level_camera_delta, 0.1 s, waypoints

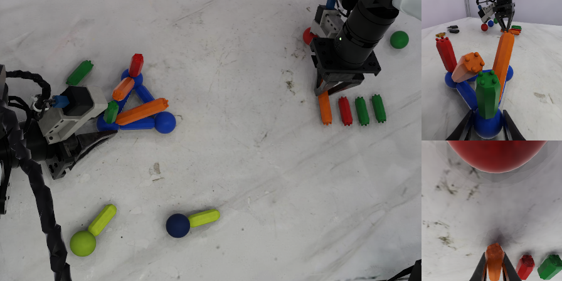R 400 710 411, 3 98 -20, 99 -1 12, 17. L 43 704 302, 86 24 44, 45 -1 -89, 33. Camera 728, 25 89 37, 96 -27 0

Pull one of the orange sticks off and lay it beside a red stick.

R500501499493500499483 L497500503499496501467
